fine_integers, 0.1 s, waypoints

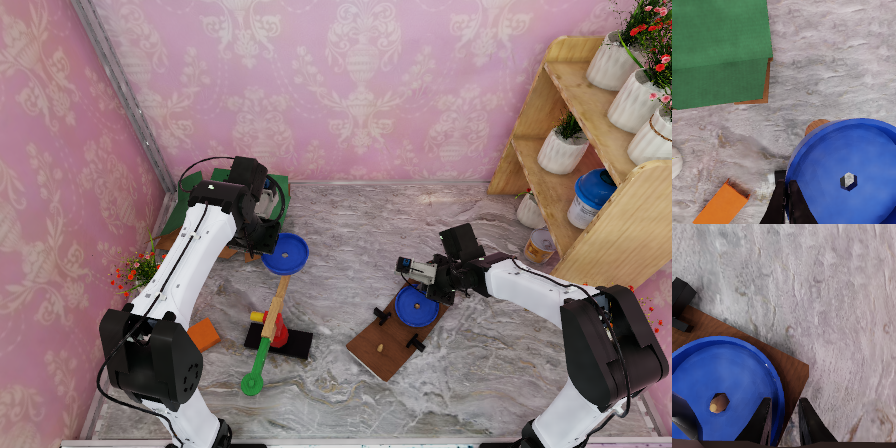R 363 -135 61, 37 36 -86, 92 -26 29, 21. L 374 226 205, 32 -8 -94, -24 -97 0, 4. Camera -117 69 891, 62 0 -78, 0 -100 0
36283,-13547,6091,-23176,-18806,-8264,2066,37352,22560,20477,30344,-3764,5197,419

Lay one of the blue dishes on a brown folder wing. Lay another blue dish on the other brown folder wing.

34899,-14733,9766,-23218,-18722,-8217,2130,37343,22557,20459,30354,-3738,5126,0
